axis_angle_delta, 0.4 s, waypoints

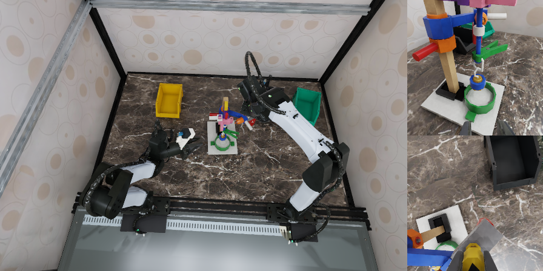R 361 -122 230, 50 -7 -86, -26 -96 -7, 18. L 253 95 143, 44 -87 -23, -89 -45 0, 26. Camera -156 48 978, 46 3 -89, 5 -100 0

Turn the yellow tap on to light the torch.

right position: 0.5 0.0 -0.7; rotation: -0.78 -0.10 -0.62 2.4; gripper: 0.0
left position: 0.0 0.0 0.0; gripper: 2.6
